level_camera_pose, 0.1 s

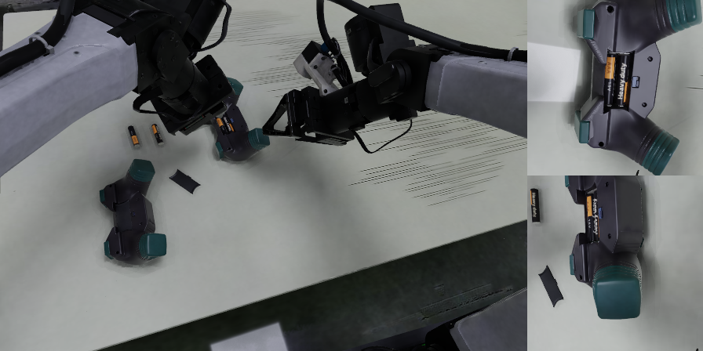R 101 460 353, -59 79 18, 79 52 31, 73. L -16 448 363, 32 88 35, 78 -46 43, 12. Camera 562, 12 86 50, 99 -14 0
R525615338441579518579552531073 L496612341532588535578454543012

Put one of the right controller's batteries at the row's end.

R525615339438577518577554533072 L497618340531589532579457544011
